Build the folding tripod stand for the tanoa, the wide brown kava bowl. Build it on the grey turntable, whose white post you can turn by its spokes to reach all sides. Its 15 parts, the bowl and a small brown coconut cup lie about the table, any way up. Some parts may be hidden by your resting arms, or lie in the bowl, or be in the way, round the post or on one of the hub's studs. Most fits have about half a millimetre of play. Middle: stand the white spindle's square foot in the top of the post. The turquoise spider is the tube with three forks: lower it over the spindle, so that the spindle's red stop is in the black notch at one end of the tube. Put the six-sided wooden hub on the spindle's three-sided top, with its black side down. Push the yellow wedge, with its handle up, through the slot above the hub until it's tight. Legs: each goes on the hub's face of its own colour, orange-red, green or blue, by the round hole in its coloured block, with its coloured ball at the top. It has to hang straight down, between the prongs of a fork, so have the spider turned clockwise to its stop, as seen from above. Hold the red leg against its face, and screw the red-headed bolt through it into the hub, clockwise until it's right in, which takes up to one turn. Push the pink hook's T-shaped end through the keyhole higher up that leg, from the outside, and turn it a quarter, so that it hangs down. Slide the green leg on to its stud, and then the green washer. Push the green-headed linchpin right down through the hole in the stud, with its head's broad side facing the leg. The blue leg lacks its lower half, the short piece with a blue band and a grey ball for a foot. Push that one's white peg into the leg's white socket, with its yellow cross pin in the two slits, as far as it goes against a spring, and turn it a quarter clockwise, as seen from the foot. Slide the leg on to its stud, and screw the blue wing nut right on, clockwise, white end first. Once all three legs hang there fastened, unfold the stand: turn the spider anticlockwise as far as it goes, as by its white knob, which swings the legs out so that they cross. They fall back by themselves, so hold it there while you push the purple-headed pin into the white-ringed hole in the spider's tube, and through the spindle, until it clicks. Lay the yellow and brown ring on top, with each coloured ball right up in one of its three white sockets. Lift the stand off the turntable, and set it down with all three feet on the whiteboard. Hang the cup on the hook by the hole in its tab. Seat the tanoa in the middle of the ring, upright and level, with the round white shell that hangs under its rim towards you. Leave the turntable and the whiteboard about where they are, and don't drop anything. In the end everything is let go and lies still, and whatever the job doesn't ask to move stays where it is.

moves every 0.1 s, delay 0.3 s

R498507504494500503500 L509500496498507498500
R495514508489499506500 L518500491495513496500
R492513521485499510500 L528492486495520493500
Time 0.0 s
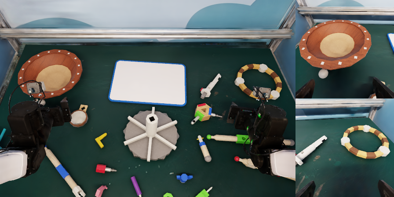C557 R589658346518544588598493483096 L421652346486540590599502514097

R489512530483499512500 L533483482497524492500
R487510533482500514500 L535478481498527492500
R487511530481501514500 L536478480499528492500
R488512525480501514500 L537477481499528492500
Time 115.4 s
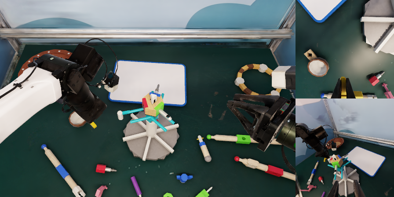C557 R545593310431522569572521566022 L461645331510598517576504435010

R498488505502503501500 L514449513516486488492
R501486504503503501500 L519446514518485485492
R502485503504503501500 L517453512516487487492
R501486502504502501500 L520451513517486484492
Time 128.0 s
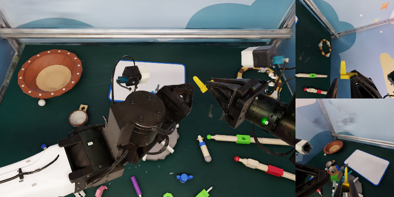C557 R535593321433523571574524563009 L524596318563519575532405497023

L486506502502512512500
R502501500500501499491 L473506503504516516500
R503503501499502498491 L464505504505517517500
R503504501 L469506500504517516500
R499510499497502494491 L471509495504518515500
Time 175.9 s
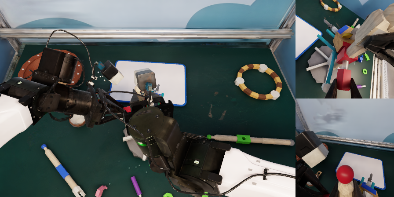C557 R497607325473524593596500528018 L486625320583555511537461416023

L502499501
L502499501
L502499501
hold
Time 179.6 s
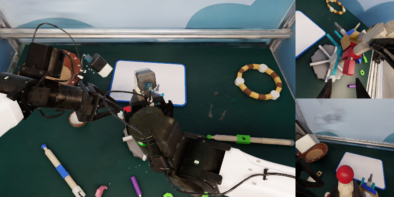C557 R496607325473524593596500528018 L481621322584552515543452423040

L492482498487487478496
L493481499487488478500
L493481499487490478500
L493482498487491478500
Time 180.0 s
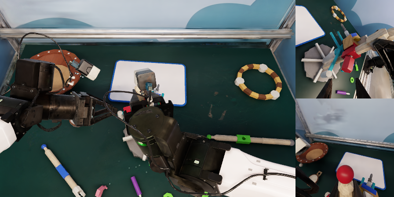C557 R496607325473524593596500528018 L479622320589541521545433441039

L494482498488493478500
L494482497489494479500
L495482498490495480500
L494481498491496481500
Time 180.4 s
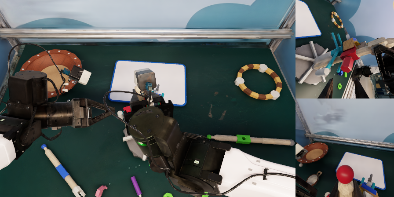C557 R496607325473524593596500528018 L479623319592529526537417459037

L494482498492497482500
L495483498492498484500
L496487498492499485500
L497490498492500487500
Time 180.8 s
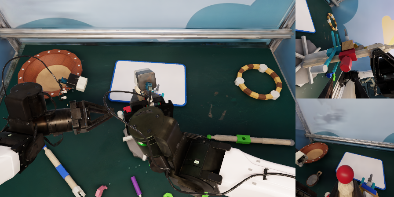C557 R496607325473524593596500528018 L479624318595517528524406476037

L498494498492500488500
L499495498493500490500
L499496500494500491500
L500496500495501493500
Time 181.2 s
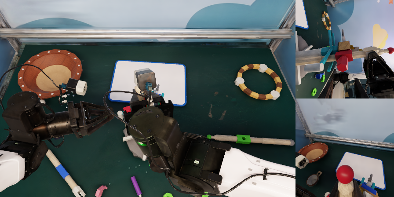C557 R496607325473524593596500528018 L479624318596507528511401488037

L499494500498500495500
L500494499500500496500
L502495499500500497500
L504498501
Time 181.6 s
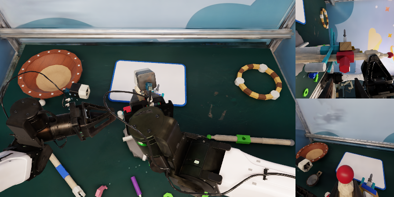C557 R496607325473524593596500528018 L480625318596502528503400498037

L502498502
L499497503
L496496504502497499500
L495496504502497500500
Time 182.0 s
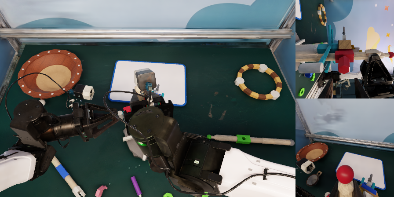C557 R496607325473524593596500528018 L482625317597501525501400500037

L495496504
L495496503
L495496503
L496496502
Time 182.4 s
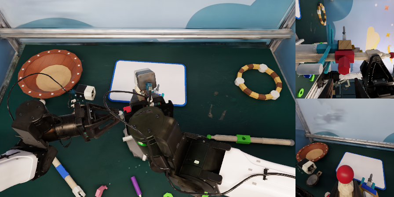C557 R496607325473524593596500528018 L483625317597500525500400500037

L496497501
L498497501
hold
hold
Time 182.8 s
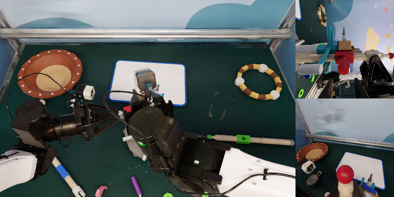C557 R497607325473524593596500528018 L483625317597500526500400500037

hold
hold
hold
L507499506
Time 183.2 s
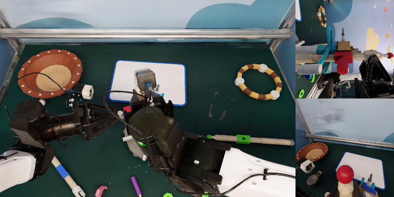C557 R497607325473524593596500528018 L482624318596500527501400499037

L512498510500498499500
L514498513
L516500510
L515500508
L514499506500500500500
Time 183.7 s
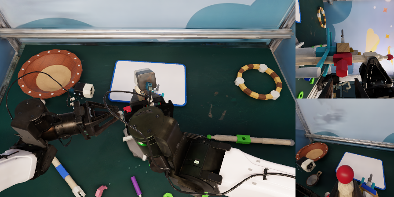C557 R497607325473524593596500528018 L484624319596500528501400498037

L513498506
L510499506
L510503505499501500500
L511505504
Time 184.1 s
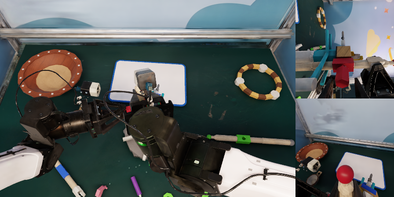C557 R497607325473524593596500528018 L488624320596500528501400498037

L512504503
L509501502
L506501503
L504501503
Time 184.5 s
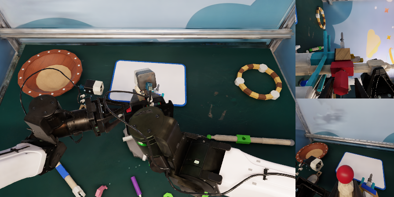C557 R497607325473524593596500528018 L490624321596500528501400499037

L504502503
L504502503
L504502502
L504501501
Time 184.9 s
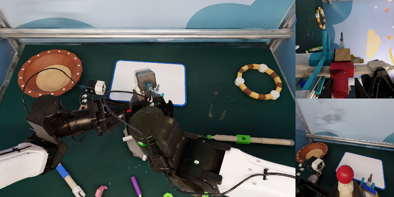C557 R497607325473524593596500528018 L491624321596500528501400498037

L502499500
L501498500
hold
hold
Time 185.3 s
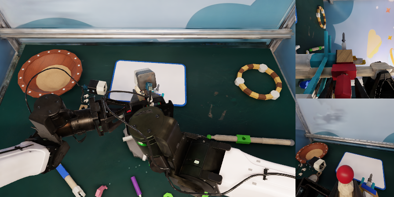C557 R497607325473524593596500528018 L492625322596501527501400499037

hold
L500500500499501500464
L500500500499501500464
L500500500499501500480
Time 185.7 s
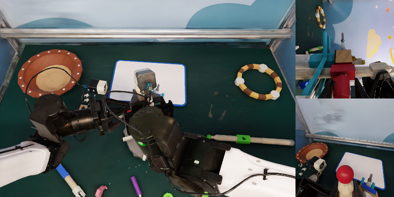C557 R497607325473524593596500528018 L492624322596500527501400499037

L500500500499501500480
L500500500499500500480
hold
hold
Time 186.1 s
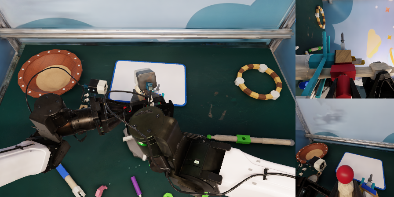C557 R497607325473524593596501527018 L492624322596500527501400499021

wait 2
L501500500500500500506
L502501500
L502500500520500505500
L502500500539500511500
L502500500556500515500
L502501500565500518500
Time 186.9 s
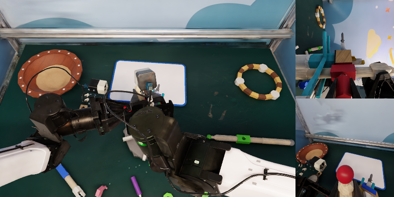C557 R497607325473524593596501527018 L492624322596500527501400498021

L502501500569500519500
L502501500571500520500
L502501500572500520500
L501501500573499520500
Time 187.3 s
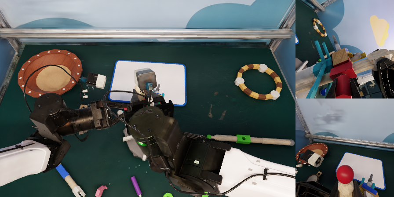C557 R497607325473524593596501527018 L492624322596500527513413453021

L501502500573499520500
L501502500573499520500
L501501501573499520500
L501501501573499520500
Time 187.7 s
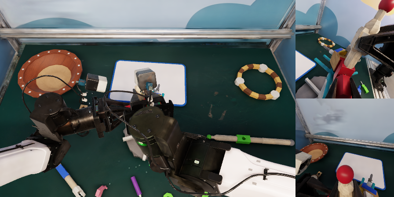C557 R497607325473524593596501527018 L492624322597501526524464410021

L500501501573499520500
L500501501573499520500
L500501501573499520500
L500501501573499519500
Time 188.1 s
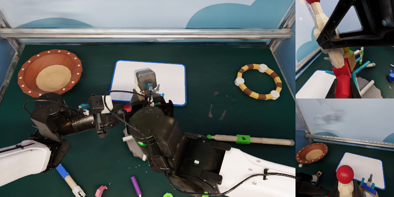C557 R497607325473524593596501527018 L492623322597501526524533409021

L500501502573499519500
L500501502573499519500
L500500502573498519500
L500500502572498519500
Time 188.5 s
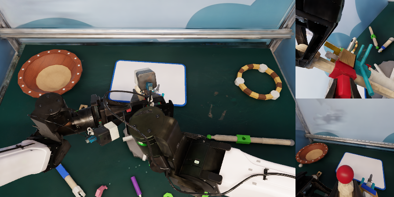C557 R497607325473524593596501527018 L492623322597501526512587452021

L500500502553498514500
L499500502533498509500
L499500502518498504500
L499500502509498502500
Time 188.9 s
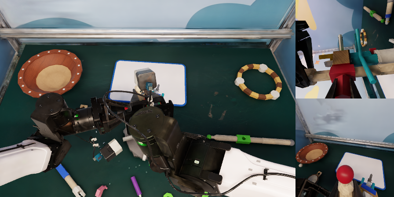C557 R497607325473524593596501528018 L493623322597501526494598516021

L499499502505498501500
L499499502503498500500
hold
hold
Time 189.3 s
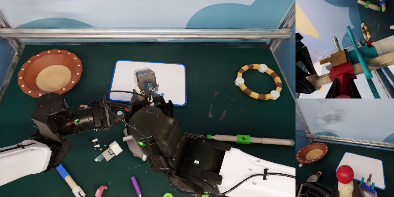C557 R497607325473524593596501528018 L493623322597501526489593536021

hold
L499499501501499500514
L499499501501499500514
L500501500500500500510
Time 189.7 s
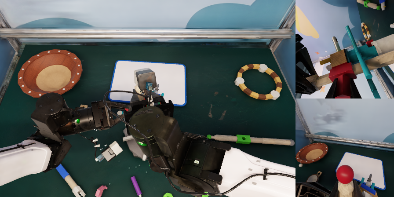C557 R497607325473524593596501528018 L493623322597501526489592537021

L501503497
L501504497497502501500
L501504497497502501500
L501504497476502495500
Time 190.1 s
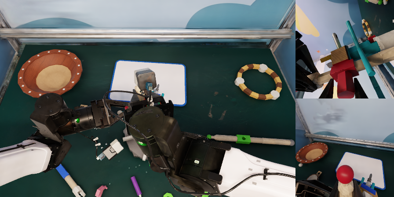C557 R497607325473524593596500528018 L492622323596500529488591540035

L500504497454502488500
L500503498437502483500
L500502498427502480500
L501502497423502479500
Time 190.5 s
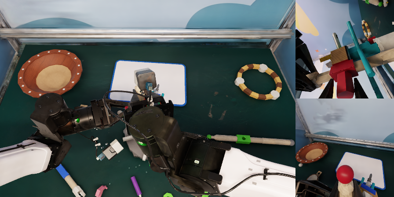C557 R497607325473524593596500528018 L492622323596500529490595531035

L501502497421502478500
L500503498420502478500
L501503497418502478500
L502504497417503478500
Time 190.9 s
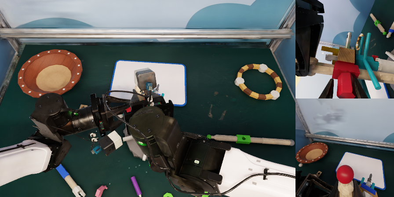C557 R497607325473524593596501528018 L492622323596500529509594469035

L502503497418502478500
L501502497419502478500
L501501497419502478500
L501501497419502477500
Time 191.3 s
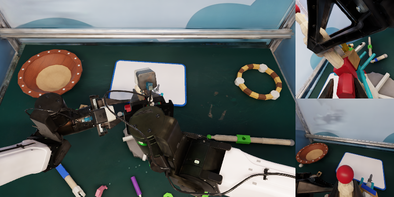C557 R497607325473524593596501528018 L492623324596501528525544414035

L502500497420502477500
L501500497420502477500
L501500497421502477500
L501500497443502484500
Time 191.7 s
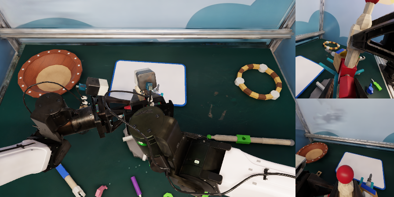C557 R497607325473524593596500528018 L492624324596501528527466410035

L503502494463503490500
L505504492479505495465
L505504492488504498465
L504503493494504499480
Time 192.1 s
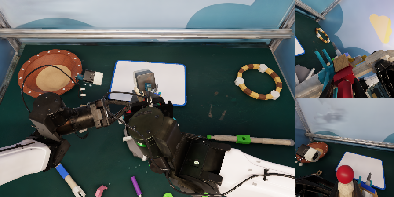C557 R496607324473524593596500528018 L491623325595499531515415450035

L504503493496504500480
L504502493498504500480
L504502493499504500490
L504502493500504501490
